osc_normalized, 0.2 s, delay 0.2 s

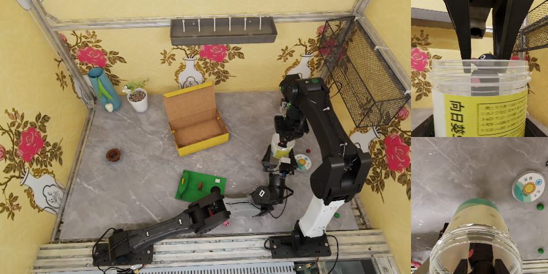R 324 -275 213, -1 -2 -100, -6 -100 2, 23. L 314 -270 150, 89 -19 40, -20 -98 -2, 72. Camera -122 11 919, 55 0 -84, -3 -100 -2

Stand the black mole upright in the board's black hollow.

[-0.020, 0.025, 0.177, 0.027, -0.158, -0.001, 0.60, 0.007, -0.003, 0.010, -0.002, 0.007, 0.005, -0.39]
